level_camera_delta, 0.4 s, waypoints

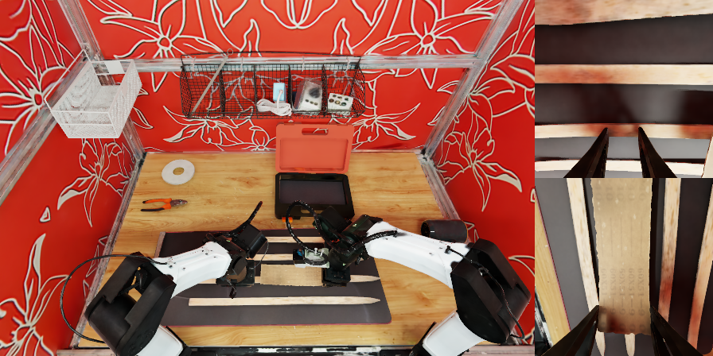R 154 815 340, -21 98 2, 8 0 100, 58. L -93 855 343, -2 98 19, 100 2 0, 37. Camera 875, -1 76 65, 100 1 0

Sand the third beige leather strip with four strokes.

R485506505500493503484 L500500500500500500501
